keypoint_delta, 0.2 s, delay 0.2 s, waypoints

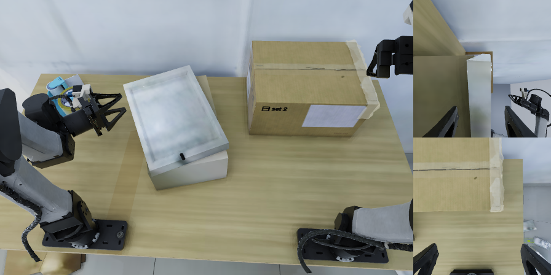R 365 394 385, 3 89 46, 100 0 -7, 93. L -248 572 455, 81 8 58, 8 -100 2, 55. Camera 710, -2 86 52, 100 2 0

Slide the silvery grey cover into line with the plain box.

R500500501495499500504501498 L483536508507490488511499488
